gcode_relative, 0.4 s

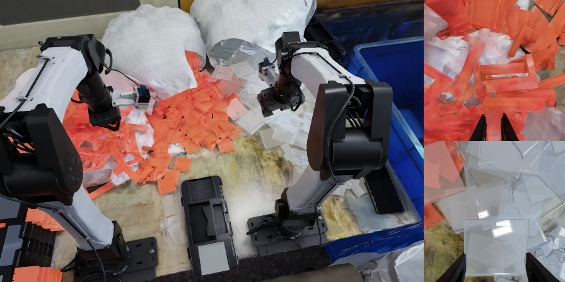R 310 -266 95, 16 -2 -99, 18 -98 5, 66. L 316 186 134, -3 -3 -100, -99 -14 3, 18. Camera -121 1 739, 49 -9 -87, -19 -98 0

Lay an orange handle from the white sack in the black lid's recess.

T1 G91 G1 X-15.5 Y15.7 Z5.4 A0.0 B-0.1 C-0.3 S59.2
T2 G91 G1 X-18.2 Y-1.9 Z8.2 A-0.5 B0.2 C2.7 S3.4
